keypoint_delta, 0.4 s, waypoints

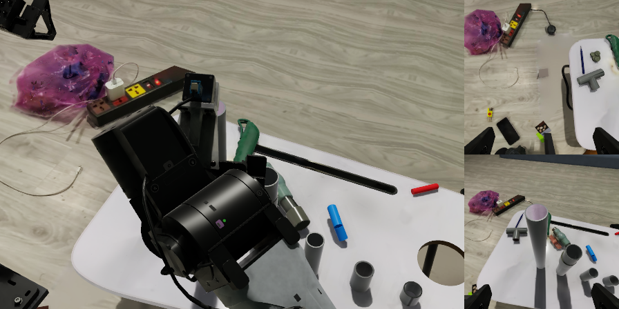R -31 498 425, 8 54 84, 99 1 -11, 94. L -313 509 712, 25 87 44, 88 -2 -47, 95. Camera 817, 0 75 66, 100 0 0

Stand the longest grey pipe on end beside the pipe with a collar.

R504489493501502501510502494 L500500500
